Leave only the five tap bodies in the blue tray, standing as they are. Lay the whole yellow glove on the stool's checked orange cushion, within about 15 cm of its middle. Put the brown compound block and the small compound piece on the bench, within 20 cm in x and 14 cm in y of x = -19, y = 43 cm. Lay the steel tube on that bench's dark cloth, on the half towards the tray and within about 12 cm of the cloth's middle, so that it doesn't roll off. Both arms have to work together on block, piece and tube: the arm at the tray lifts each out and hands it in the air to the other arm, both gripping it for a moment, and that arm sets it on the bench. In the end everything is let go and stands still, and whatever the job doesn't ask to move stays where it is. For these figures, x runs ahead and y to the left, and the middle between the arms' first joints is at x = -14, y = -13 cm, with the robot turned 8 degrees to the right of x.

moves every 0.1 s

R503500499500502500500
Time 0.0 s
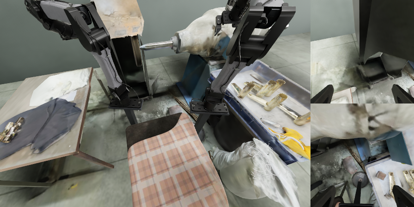C552 R587565413505589545599500489092 L388563437506556582600499494092

R506501497500503500500
R514502492500508500500
R522503488500513501500
R529503482501518501500
R533501477502521500500
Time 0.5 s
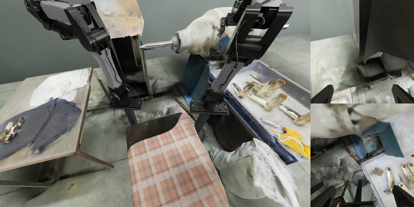C552 R594567409509590542597501477092 L388563437506556582600499494092

R533500473503524500500
R534499472503525499500
R533501471503526499500
R533502470503526499500
R531502467503526499500
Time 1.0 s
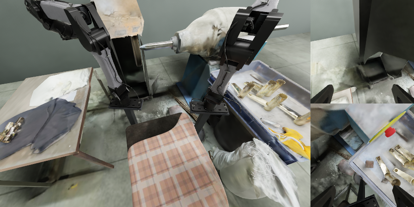C552 R608569397521591537585502447092 L388563437506556582600499494092

R529501466503527499500
R527502464503527498500
R525503463503527498500
R522503461502527498500
R521502461502527498500
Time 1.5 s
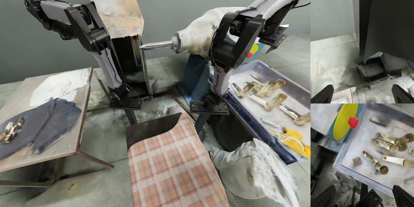C552 R618572383532590529561503421092 L388563437506556582600499494092

R518503460502528498500
R516504459502528498500
R512504460502527498500
R510502464502524497500
R507501472502519497500
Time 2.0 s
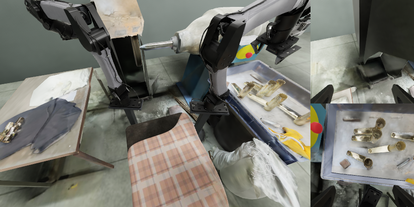C552 R623575367539590518532505405092 L388563437506556582600499494092

R505500477501516497500
R504500480501514497500
R504500482501513497500
R503500485501511497500
R503499487501509497500
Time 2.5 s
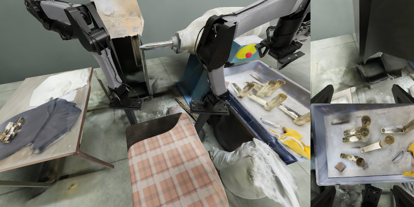C552 R624576361541590513519505402092 L388563437506556582600499494092

R502498488500508497500
R502498488500509497500
R502498489500508497500
R501499489500508497500
R501499490500507497500
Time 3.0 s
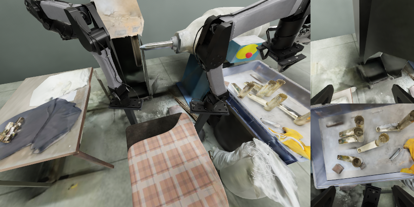C552 R624577358542590510511505401092 L388563437506556582600499494092

R501498493500506497500
R502497495500505497500
R502497496500504497500
R502497496500503497500
R502497496500503497500
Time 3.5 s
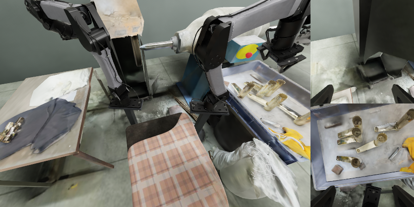C552 R624577357543590509508505401092 L388563437506556582600499494092

R502497496500503498500
R501498498
hold
hold
hold
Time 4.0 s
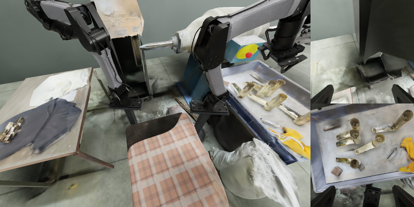C552 R625576356545589507506505400092 L388563437506556582600499494092

hold
R500501503501499500474
R500502506502499501474
R499505515505498503486
R497509523508498504500
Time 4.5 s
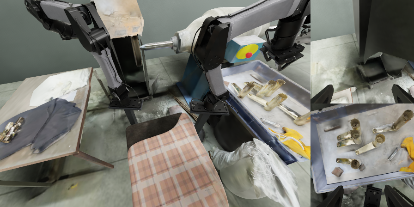C552 R625577357545589508506506400067 L388563437506556582600499494092

R495515533512497508500
R493519539514498510500
R491522542516500513500
R490525544516501515500
R488528541515503517500
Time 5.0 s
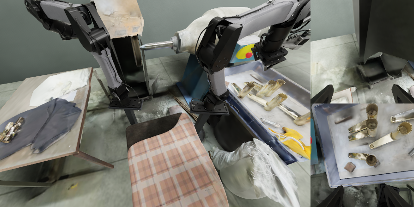C552 R622584369534592520505520402067 L388563437506556582600499494092

R487530540514504518500
R487532537512506519500
R487533535511508520500
R487535532509510520500
R487537530508511520500
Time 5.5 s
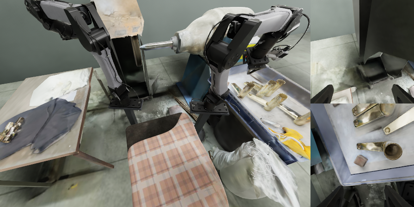C552 R618597381517595527491529405067 L388563437506556582600499494092

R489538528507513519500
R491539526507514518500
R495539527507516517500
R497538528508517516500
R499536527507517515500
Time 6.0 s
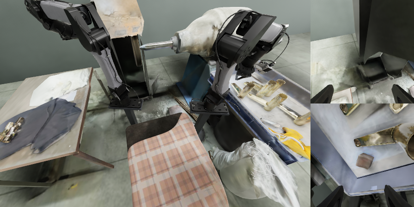C552 R617613388505596529468529410067 L388563437506556582600499494092

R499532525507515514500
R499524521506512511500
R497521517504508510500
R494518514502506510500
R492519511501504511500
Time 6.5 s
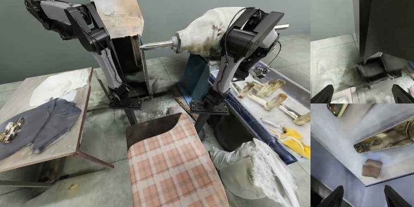C552 R620622393502595532453529417067 L388563437506556582600499494092

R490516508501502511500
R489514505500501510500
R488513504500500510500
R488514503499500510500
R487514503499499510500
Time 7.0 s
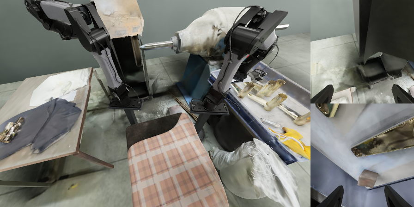C552 R620626394499595531449526418067 L388563437506556582600499494092

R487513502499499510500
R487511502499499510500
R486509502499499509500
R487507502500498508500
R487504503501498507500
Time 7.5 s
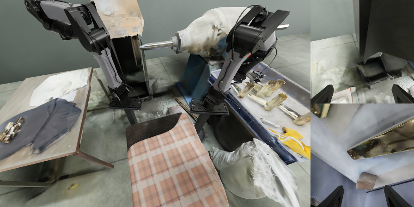C552 R620628394496596529447523418067 L388563437506556582600499494092

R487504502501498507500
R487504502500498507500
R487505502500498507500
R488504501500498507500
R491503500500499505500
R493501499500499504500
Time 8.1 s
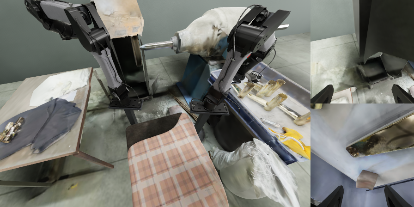C552 R619629396492595531447523418067 L388563437506556582600499494092

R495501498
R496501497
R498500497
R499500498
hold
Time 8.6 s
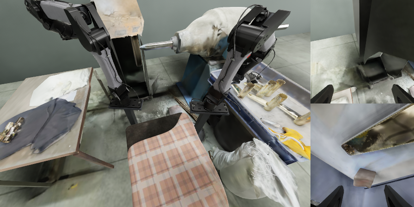C552 R617629395490595531447521418067 L388563437506556582600499494092

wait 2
R499500502500501499500
R497500504501502500500
R493502509501506501500
R489503513502510503500
R489507515501511504500
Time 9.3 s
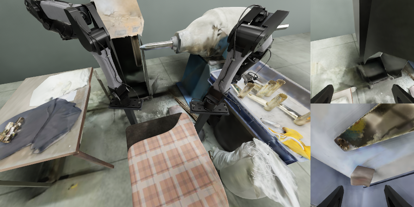C552 R613631397487595529444518419067 L388563437506556582600499494092

R493510516501511505500
R500507513501509503500
R501511510500507503500
R502511509499506503500
R501511509499504503500
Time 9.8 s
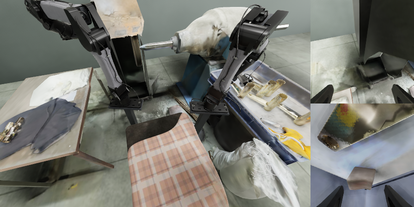C552 R611635399482594528438511422067 L388563437506556582600499494092

R502508508500504502500
R504505509501503500500
R505504509501503500500
R504507509500502501500
R505506508
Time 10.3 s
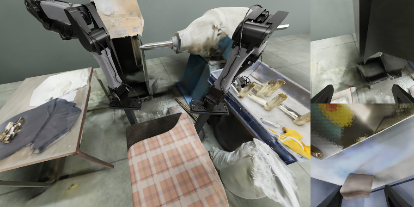C552 R609638399478594525437507422067 L388563437506556582600499494092

R506503509500502500500
R505502508
R505500508
R505499508
R505498507501502499460
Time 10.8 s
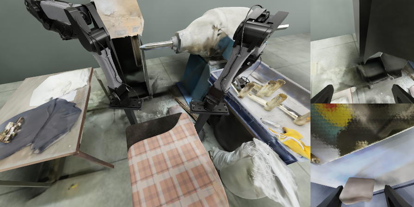C552 R610640399477594524437505422066 L388563437506556582600499494092

R505498507501502499460
R505498507501502499460
R506499507501502499460
R506499506501502498460
R505499505501501498460
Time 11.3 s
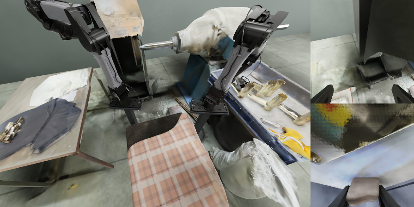C552 R610640400477594524437504423045 L388563437506556582600499494092

R505499505
R505499504
R505499503
R504499502
R503500501
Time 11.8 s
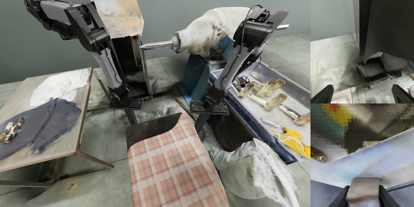C552 R611639401478594526436506423045 L388563437506556582600499494092

hold
hold
hold
R501497499501501499490 L500501497499500501463
R501494499502501498490 L500502494498500503463
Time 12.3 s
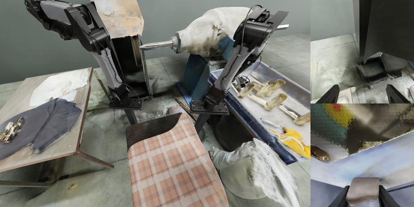C552 R611639401478594526436506423045 L388563437506556582600499494065

R503485498504501495490 L500506485496499507482
R504475497507502491490 L500509476493498510500
R504463496511502487490 L501513464490498514500
R502458493513503485490 L503512457488498518500
R498458492514502485490 L507515452486499519500
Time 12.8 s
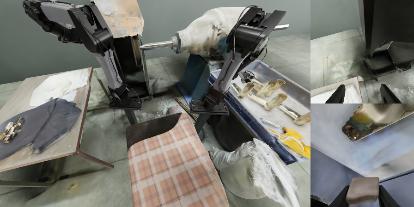C552 R613627403493592538438526426045 L386567428495563578599513496056

R495460493514500486490 L510518451484500518500
R485463497514496492490 L511521451482501517500
R476467499515491497490 L511523452481502516500
R465471501515486502490 L513524452480503515500
R458473502516482504490 L514523451479503514500
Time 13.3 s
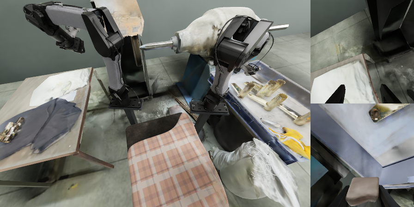C552 R610611403502584554445546430045 L388575411480573565594533492056

R454473502517480505490 L516523452479504512500
R452473502518479506490 L518524452478504511500
R450474502518478506490 L520525452478504510500
R448474502518477505490 L521526452477505509500
R447475501518476504490 L523525453477506508500
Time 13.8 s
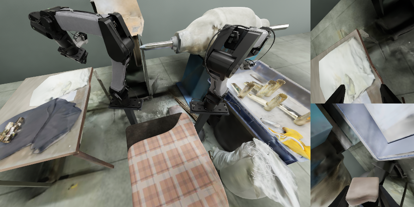C552 R596600405487572568458558431045 L392583395469582548587545479056

R445476501518475504490 L525525455477507506500
R445477499518475503490 L533525464478511505500
R444478498518475503490 L540525473480515504500
R445479495518475502490 L546522486484520503500
R445479494517475502490 L549520496487523502500
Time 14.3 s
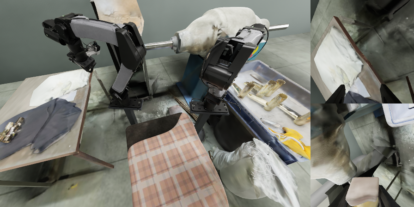C552 R579591406468559574476571434045 L403590385467587536577548457056

R446481492517475502490 L550518503491525500500
R447482490517475502490 L550517505493525499500
R448484487517475502490 L549516505495525498500
R449483486517474502490 L550516505496525497500
R449484485517474502490 L550515503497523495500
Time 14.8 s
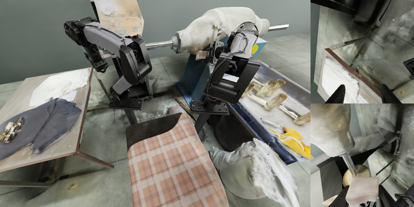C552 R562585403449549571493580440045 L419593390476587543557548434056

R451483484518473502490 L551514503498523493500
R453483483519473502490 L551513501499521491500
R455482482520474502490 L552514500499520488500
R456481481521474503490 L554513497499518485500
R458481481520474504490 L555512495498517483500
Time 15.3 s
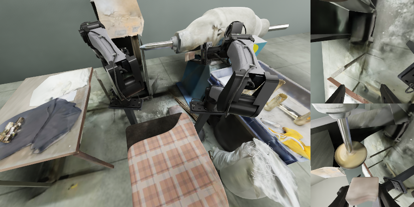C552 R543581396428538557510588454045 L436596393495587549534548419056

R460479481519475506490 L555510491496516481500
R461478480519475507490 L554510488495514480500
R461475478519475509490 L553509485493513479500
R463473478519475510490 L554507482492512478500
R465470478518476512490 L553505481490510477500
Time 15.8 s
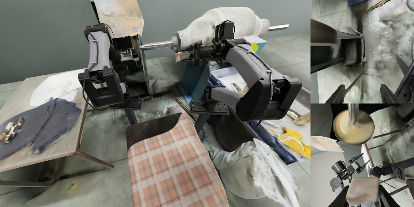C552 R527575388411526536516595472045 L455598391524586544519541411056

R467469477518477513490 L552504479488509476500
R471469478516479513490 L550501480487506475535
R475469480515481513490 L549499481486505475535
R481472484514485512490 L550494485486503474519
R485477486512487510490 L550491490486502473500
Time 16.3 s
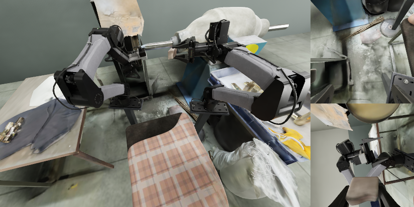C552 R515566381402510514509599487045 L476597383554580524512521403091

R490482489510490508490 L549486494486500472500
R494485490509492507490 L549483496486500471500
R497490492507494505490 L549479498486500470500
R498494493506495504490 L548476499487501470500
R499496494506496503490 L545471501488502469500
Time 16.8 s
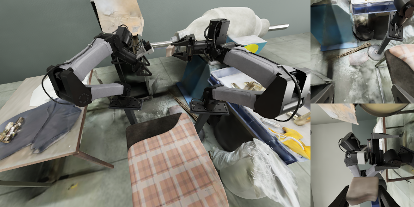C552 R513562380401505509504599491045 L493592381577562511513502401091

R499498494506496502490 L542466502489503469500
R500498494506496502490 L538461501491504468500
R500499494506497502490 L534457500493506468500
R500499495505497502490 L528454497496509468500
R500498496504498502490 L523449495500510468500
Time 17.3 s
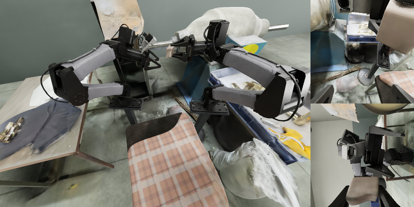C552 R513563379400504507503600493045 L504581383594534503508487401091

R500496497504499501490 L515448490504512469500
R501497498 L509447487507514471500
L507452484510514475500
L508458482512513479500
L512470484510509485500
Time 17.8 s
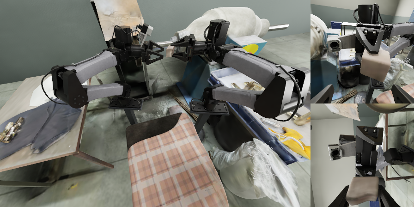C552 R513562378400503506503600495045 L508566379599505491491493401091

L514478486508507489500
L514485492506503492500
L511493501503499495500
L510497504501496497500
L509499505500495498500
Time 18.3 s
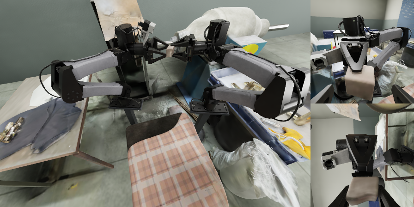C552 R513562378400503506503600496044 L512562374598499482482500402091

L510500505500495499500
L510500506500495499500
L510500507500495499500
L509498506501495498500
L506497506502495498500
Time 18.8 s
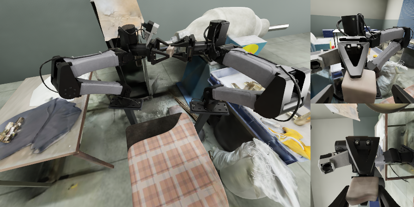C552 R513563378400504506503600495044 L515563373598499482482498402091

L504496506502496498500
L502496507502496498500
L502496506502496498500
L501495506502496497500
L501495505502496497500
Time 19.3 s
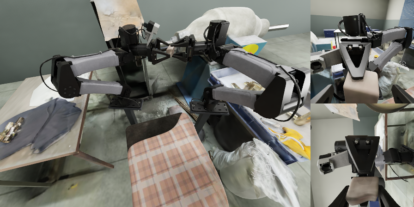C552 R513563378400504506503600495044 L516562374599499484484499401091

L501496504502497498500
L501498502
hold
hold
hold
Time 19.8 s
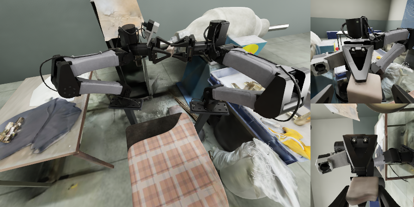C552 R513563378400504506503600495044 L516562375599498486486500401091

hold
hold
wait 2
L499500500500501500460
L499500500500501500460
L499500500500501500460
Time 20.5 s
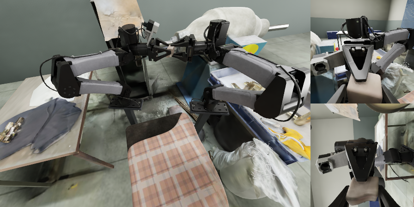C552 R513562378400504506503600495044 L516562374599498486486500401050

L500500499500501500460
L500501499500500500460
L500500499500500500460
L500500500500500500460
hold
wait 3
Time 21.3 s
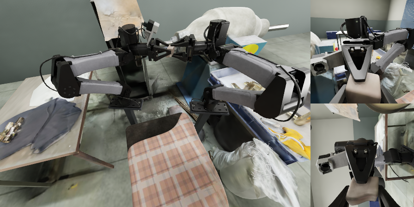C552 R513563378400504506503600495044 L516562374599498486486500401047

R500499500500500500520
R500500500500500500520
R500499500500500500518
R499502500
R499502500
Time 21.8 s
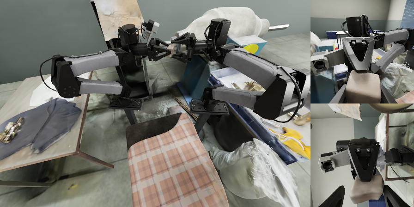C552 R513561378400503506503600497063 L516562374599498486486500401047

R500503501
R503502501 L497501501
R506502500 L493501501
R513505502498502499500 L486503503500500501490
R520507504497503498500 L480505504499500503490
R523515510494508496500 L484513502498499509490
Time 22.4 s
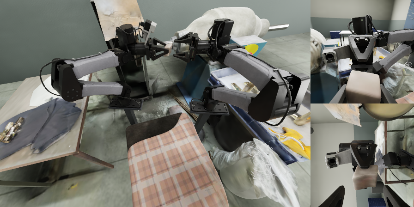C552 R518562381401504514503600496063 L513562378600499491491500400047

R523521514491511494500 L492524499496499516490
R523526515490514492500 L497532498497498522490
R524529516489516490500 L496532500500497525490
R527531516489518489500 L491535502503496527490
R529533517488520488500 L485541503505495529490
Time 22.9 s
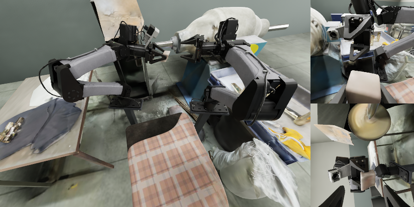C552 R528568389408515535511599487063 L511572379597522495496498400047

R532535516487521487500 L477541501507496530490
R534534514487521486500 L472538500509497529490
R536533510487520485529 L466534500510498529490
R537532506487520484529 L462532500510498529490
R538531501487518484515 L458529500510499528490
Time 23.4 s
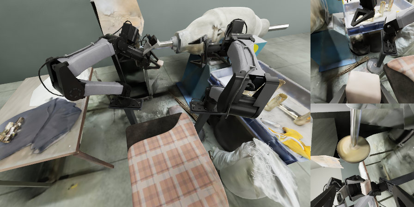C552 R543577396426534558521594472091 L502586381585553506501510401047

R539530497487518484500 L455526499510500528490
R540529493486517484500 L453522499510501527490
R540528490485515483500 L452519498509502526490
R540527486484514484500 L451516497508501525490
R539526484484513484500 L452514496506501524490
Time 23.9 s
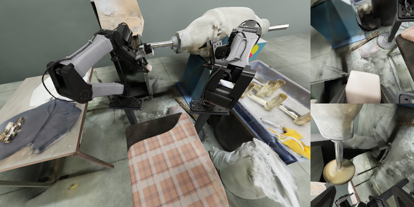C552 R559584397451553569530585456092 L487595386566572519502524403047

R538526480483511485500 L452511495505500523490
R536524478483509486500 L452509495504499522490
R535523477482508487500 L453506495503498521490
R534523476482507488500 L454505495502497520490
R533522474482506488500 L455502494501495519490
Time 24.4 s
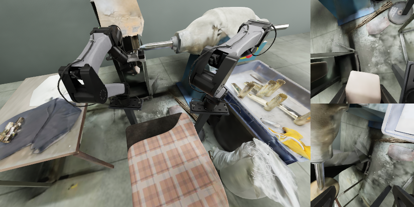C552 R578592392479573565535568435092 L466600390540585534505534406047

R533522473483506489500 L455501494500493518490
R532521472483506490500 L456499493499492516490
R531521471482505492500 L457499492498490515490
R530521471482505493500 L458497491496489514490
R530521470482504493500 L460497490495488512490
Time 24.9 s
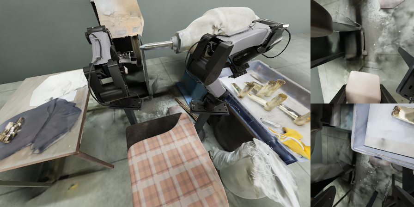C552 R592598384496585553535551422092 L449602393516589542516540410047

R530521469483504493500 L460496489494486510490
R531520469484504493500 L460495488494485509490
R531521469484504493500 L461493487494484508490
R531522468484504493500 L461492486495483507490
R530523467484504494500 L461491485495482506490
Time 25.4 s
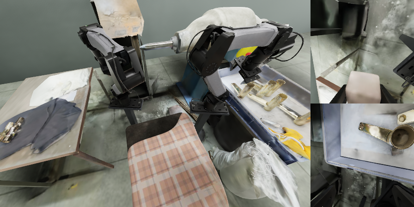C552 R607604372511593535532530410092 L430601390492592537538538415047

R528526466484504495500 L460490485496482506490
R525530466484504496500 L460489485496481506490
R522534466484504497500 L461489484496481505490
R518538470486504497500 L461488482497480504490
R515541473488504496500 L461488479497479503490
